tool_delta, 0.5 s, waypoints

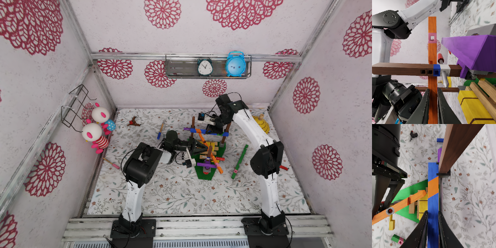R 132 739 530, -50 87 7, 12 -1 99, 18. L 113 747 426, 99 -1 -13, 1 100 -2, 17. Camera 909, 1 79 62, 100 -2 0

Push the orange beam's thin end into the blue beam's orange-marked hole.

R500500500500500499482 L488500494500500500483
